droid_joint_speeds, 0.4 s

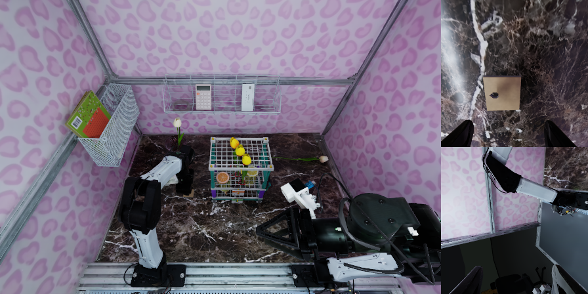R joints 86 63 103 -62 2 90, 25 -32 471, 8 92 -38, -4 -38 -92, 67. L joints -12 109 78 -56 0 -99, 351 226 56, 4 -2 -100, 100 -5 4, 66. Camera -81 59 886, 63 1 -77, 0 -100 -1

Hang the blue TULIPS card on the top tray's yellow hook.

[0.00, 0.00, 0.00, 0.00, 0.00, 0.00, 0.27, 0.00, -0.01, -0.01, 0.01, 0.00, 0.00, 0.28]
